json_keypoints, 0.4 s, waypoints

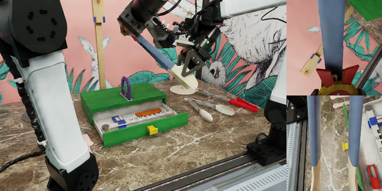R 229 -88 215, -17 72 -67, 94 -9 -34, 39. L 268 73 364, 89 4 -46, -33 74 -59, 43. Camera -320 291 410, 84 -37 -38, -40 -91 0
{"right": {"points": [249.3, -174.8, 295.9, 200.8, -85.4, 225.6, 256.2, -90.9, 205.4]}, "left": {"points": [161.2, 68.6, 418.4, 257.3, 96.4, 345.0, 278.3, 50.0, 382.0]}}

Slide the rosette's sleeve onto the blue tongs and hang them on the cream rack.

{"right": {"points": [250.0, -174.6, 296.0, 219.9, -87.0, 219.1, 238.6, -88.9, 212.2]}, "left": {"points": [147.4, 29.7, 381.9, 250.3, 40.1, 320.1, 257.0, 25.4, 332.0]}}
